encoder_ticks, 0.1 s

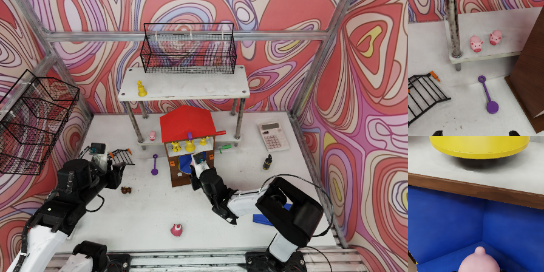R joints 49 95 32 42 21 7, 328 -27 123, 85 42 -31, 44 -90 1, 25. L joints -12 40 40 -29 0 -3, 267 241 242, 86 -19 -48, -19 -98 6, 44. Camera -123 -58 873, 63 -1 -78, -2 -100 -1
2607,3123,2416,2529,2284,2124,25,1906,2501,2505,1723,2048,2015,44

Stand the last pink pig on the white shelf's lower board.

2614,2909,2363,2360,2288,2124,20,1825,2599,2568,1621,1862,1749,44
